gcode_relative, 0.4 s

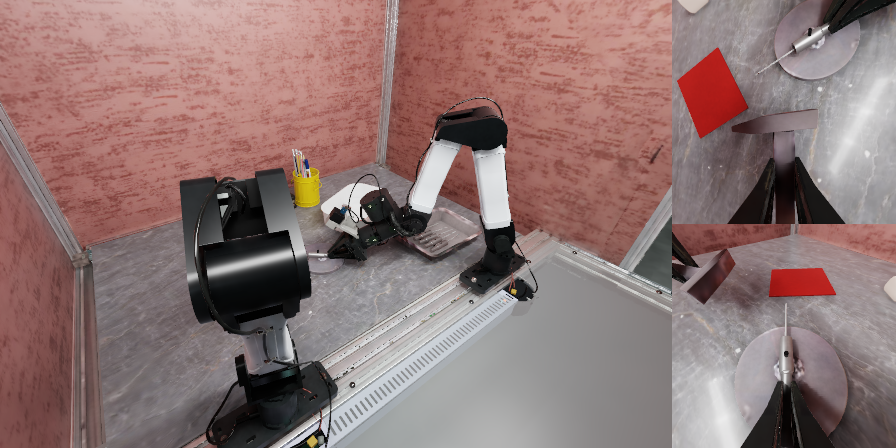R 287 4 24, 49 70 -52, 82 -57 0, 11. L 257 195 75, 38 -32 -87, -86 -46 -21, 21. Camera -270 375 561, 69 -47 -55, -57 -82 0

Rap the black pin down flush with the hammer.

T1 G91 G1 X0.0 Y0.0 Z0.0 A0.0 B0.0 C0.0 S0.0
T2 G91 G1 X16.4 Y-32.1 Z17.0 A8.2 B-16.2 C-21.2 S0.0
